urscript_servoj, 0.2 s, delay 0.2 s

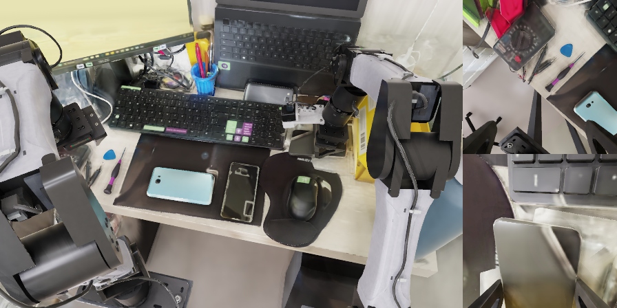R joints 10 127 99 -61 -10 -86, 412 -102 22, -3 18 -98, 99 11 -1, 72. L joints 39 73 66 -71 -1 -7, 185 367 163, 14 15 -98, 71 -70 0, 92. Camera -119 -4 715, 54 12 -83, 21 -98 0
servoj([0.1800, 2.2187, 1.7218, -1.0645, -0.1760, -1.5084]) # right
rq_move(54) # right
servoj([0.6748, 1.2759, 1.1575, -1.2445, -0.0155, -0.1147]) # left
rq_move(1) # left

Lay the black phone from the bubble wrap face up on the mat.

servoj([0.2442, 2.1583, 1.8668, -1.2615, -0.1687, -1.3950]) # right
rq_move(103) # right
rq_move(0) # left
